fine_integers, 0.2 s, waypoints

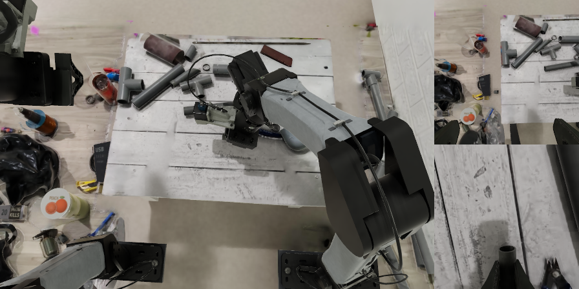R 291 -12 32, -7 34 -94, 99 -12 -12, 14. L 280 269 318, 48 -2 -88, -2 -100 1, 92. Camera 62 -14 727, 29 5 -96, 5 -100 -4
29122,-1224,3171,-21354,-18438,-2475,1450,27992,26935,31831,30330,-233,7719,9220

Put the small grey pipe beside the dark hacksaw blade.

34116,-973,11171,-24313,-15543,-4375,0,27997,26924,31857,30322,-239,7735,9220
